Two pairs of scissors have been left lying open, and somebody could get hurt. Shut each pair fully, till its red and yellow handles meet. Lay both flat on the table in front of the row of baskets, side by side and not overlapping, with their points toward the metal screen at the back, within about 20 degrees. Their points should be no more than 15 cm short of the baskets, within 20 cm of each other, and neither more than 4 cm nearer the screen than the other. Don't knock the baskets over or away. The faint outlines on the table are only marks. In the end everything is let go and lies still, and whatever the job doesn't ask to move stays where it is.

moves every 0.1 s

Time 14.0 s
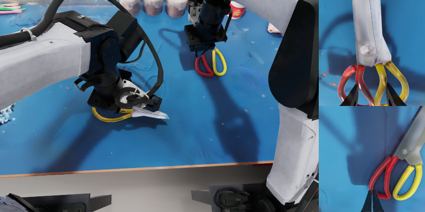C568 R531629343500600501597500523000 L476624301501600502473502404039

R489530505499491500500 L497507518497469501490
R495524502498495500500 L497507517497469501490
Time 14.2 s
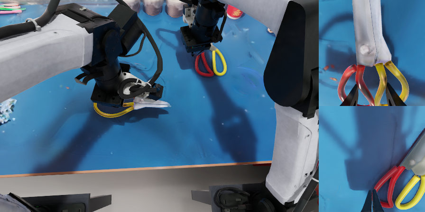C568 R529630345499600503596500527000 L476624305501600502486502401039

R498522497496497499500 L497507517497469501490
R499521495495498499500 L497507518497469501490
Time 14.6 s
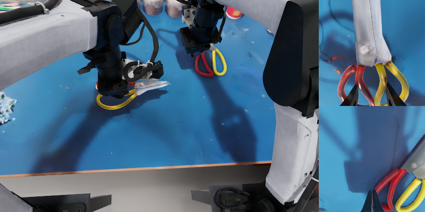C568 R529631345499600503596500528000 L476624311500600501515501401039

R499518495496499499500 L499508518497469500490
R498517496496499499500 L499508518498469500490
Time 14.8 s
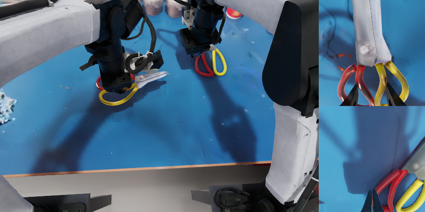C568 R529633345499600502596500528000 L476624315500600501528501404039

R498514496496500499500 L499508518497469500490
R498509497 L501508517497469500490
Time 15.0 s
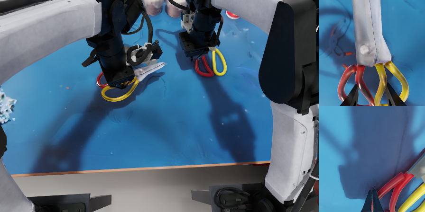C568 R529636344500600500596500529000 L476624318500600501542501409039

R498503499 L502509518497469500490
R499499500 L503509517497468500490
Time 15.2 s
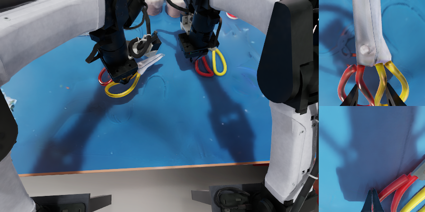C568 R529636344500600499596500529000 L477624321500600501551501414039

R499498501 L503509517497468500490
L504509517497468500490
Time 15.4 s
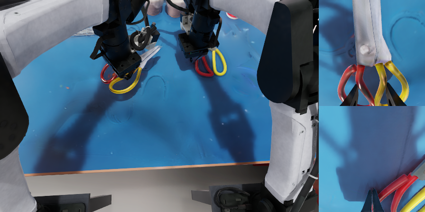C568 R529636344500600499596500529000 L478624324500600501563501422039

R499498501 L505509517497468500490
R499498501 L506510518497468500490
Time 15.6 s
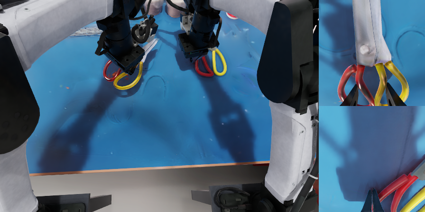C568 R529636344500600499596500529000 L479624327500600501573501432039

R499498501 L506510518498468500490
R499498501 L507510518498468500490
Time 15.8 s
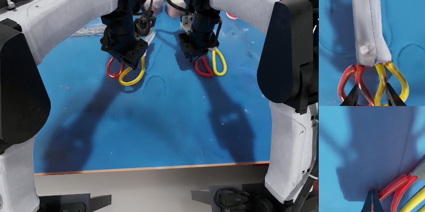C568 R529636344500600499596500529000 L481624331500600501584501446039

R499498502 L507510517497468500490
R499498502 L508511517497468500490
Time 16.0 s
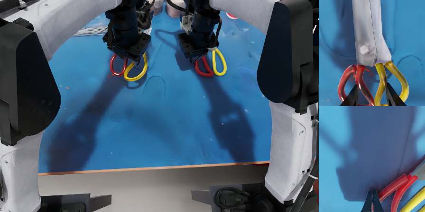C568 R529636344500600499596500529000 L483624334500600501591500459039

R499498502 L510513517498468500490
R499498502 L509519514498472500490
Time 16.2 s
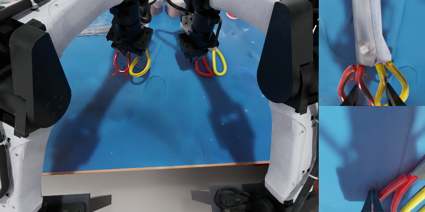C568 R529636344500600499596500529000 L485624338501600502596500472039

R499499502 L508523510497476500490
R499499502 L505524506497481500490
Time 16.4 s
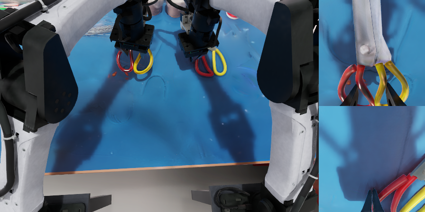C568 R529636344500600500596500529000 L486626340501600502598500483039

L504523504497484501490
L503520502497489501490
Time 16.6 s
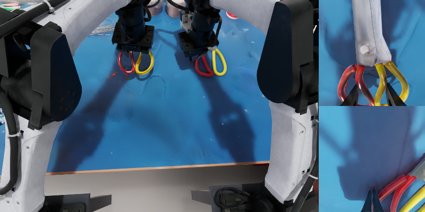C568 R529636344500600500596500529000 L486628341500600501599500489039

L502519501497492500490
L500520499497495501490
